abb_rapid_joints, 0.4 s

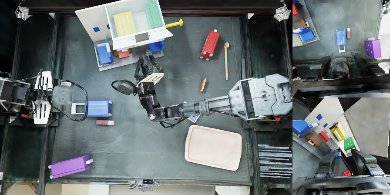R joints 7 30 4 -89 83 65, 155 20 179, 97 22 -8, 18 -47 87, 44. L joints -10 -42 40 4 75 -12, -17 278 205, 1 -30 -95, -100 -1 0, 62. Camera -112 0 867, 17 1 -99, 1 -100 -1
T_ROB_R: MoveAbsJ [6.6,30.0,4.2,-89.1,83.1,64.6], vmax, fine, tool0;
T_ROB_R: g_MoveTo 44.3;
T_ROB_L: MoveAbsJ [-10.0,-42.4,40.4,3.7,75.2,-11.6], vmax, fine, tool0;
T_ROB_L: g_MoveTo 62.4;

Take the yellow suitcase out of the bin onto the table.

T_ROB_R: MoveAbsJ [7.7,31.3,-1.0,-86.7,82.0,91.0], vmax, fine, tool0;
T_ROB_R: g_MoveTo 52.0;
